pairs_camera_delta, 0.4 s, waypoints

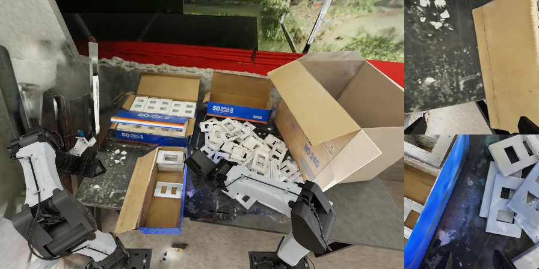R -3 169 798, -18 18 97, 93 -28 23, 42. L -398 127 721, 24 36 90, 96 6 -27, 88. Camera 841, 3 -64 -76

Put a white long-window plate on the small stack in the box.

R: position x=+77 y=-4 z=+24 rotation rx=+5.5 ry=+18.8 rz=+27.8 grip=-1 | L: position x=+0 y=+0 z=+0 rotation rx=+0.0 ry=+0.0 rz=+0.1 grip=+2
